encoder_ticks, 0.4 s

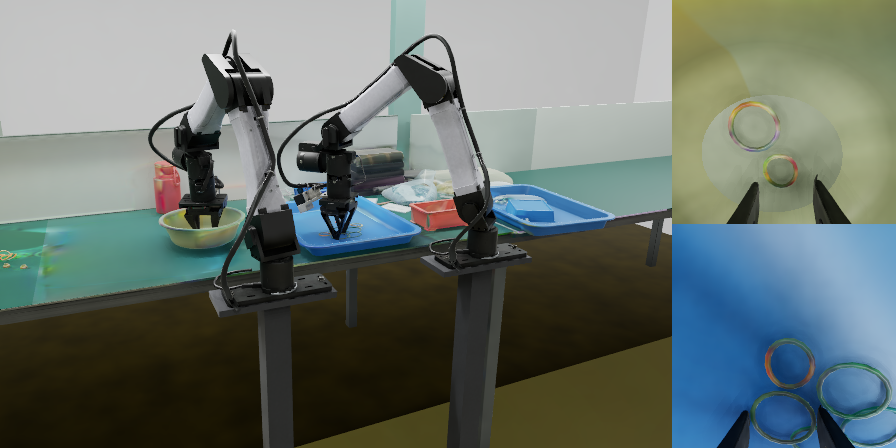R joints 41 112 72 -52 1 -6, 261 -8 16, 0 -1 -100, 72 -69 0, 41. L joints 12 109 70 -47 4 36, 348 294 24, 10 -5 -99, -40 -92 0, 33. Camera -957 515 455, 88 -37 -30, -39 -92 0
2511,3317,2872,1460,2057,1985,41,2189,3287,2848,1511,2097,2452,33

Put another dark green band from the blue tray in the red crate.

2509,3255,2860,1462,2055,1989,38,2188,3232,2849,1508,2098,2451,33
